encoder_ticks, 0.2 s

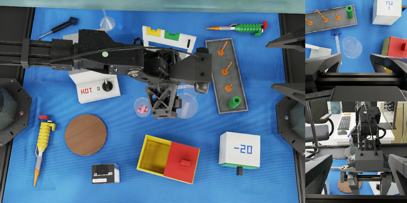R joints 0 -60 51 7 7 -5, 3 -194 418, 0 100 5, 100 0 -4, 67. L joints 4 14 -2 -4 48 8, 27 -61 184, -1 -48 -88, -100 3 0, 53. Camera -180 4 819, 27 0 -96, 3 -100 1
2049,1361,2623,2128,2128,1992,67,2093,2212,2030,2001,2599,2136,53

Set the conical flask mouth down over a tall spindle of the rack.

2048,1361,2623,2135,2129,1985,67,2109,2207,2041,1997,2588,2143,54
